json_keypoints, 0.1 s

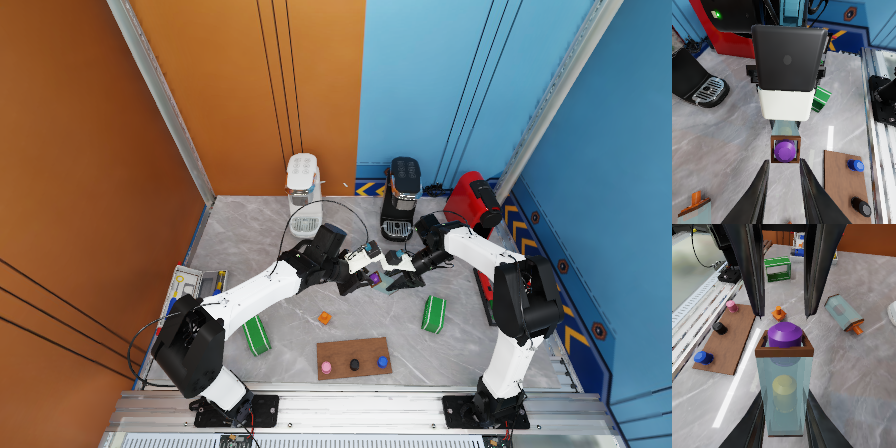R 299 -83 120, -20 76 -61, 97 26 0, 36. L 283 -19 176, 20 -74 -64, -96 -26 1, 31. Camera -123 59 877, 64 1 -76, 1 -100 0
{"right": {"points": [323.2, -175.1, 193.5, 271.9, -90.6, 120.0, 325.8, -76.4, 119.9]}, "left": {"points": [259.3, 69.9, 253.1, 258.3, -26.1, 176.6, 307.9, -12.5, 176.2]}}

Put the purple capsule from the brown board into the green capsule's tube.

{"right": {"points": [323.2, -175.1, 193.5, 289.1, -86.0, 120.0, 308.4, -80.9, 119.9]}, "left": {"points": [259.9, 66.7, 250.8, 259.1, -28.8, 173.9, 308.1, -15.5, 173.6]}}
